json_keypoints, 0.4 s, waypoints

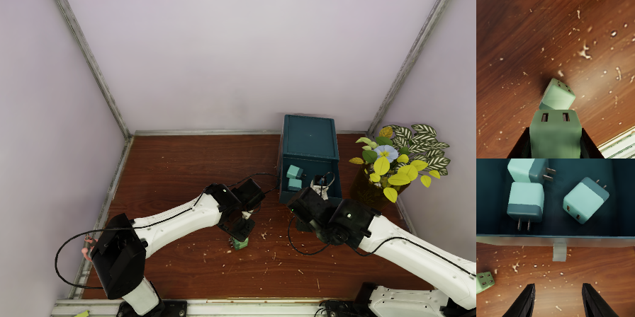R 228 -160 204, 60 -8 -80, -12 -99 0, 46. L 216 53 119, 16 -13 -98, -59 -81 1, 41. Camera -122 48 893, 63 1 -78, 1 -100 0
{"right": {"points": [156.7, -150.9, 299.8, 232.2, -127.4, 203.8, 224.0, -192.7, 203.9]}, "left": {"points": [197.0, 67.7, 236.8, 198.7, 28.0, 119.6, 234.2, 77.0, 119.2]}}

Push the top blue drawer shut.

{"right": {"points": [155.5, -153.6, 297.8, 236.0, -130.9, 205.7, 227.4, -195.5, 205.3]}, "left": {"points": [196.9, 67.7, 236.8, 202.8, 33.8, 119.6, 229.8, 71.0, 119.2]}}
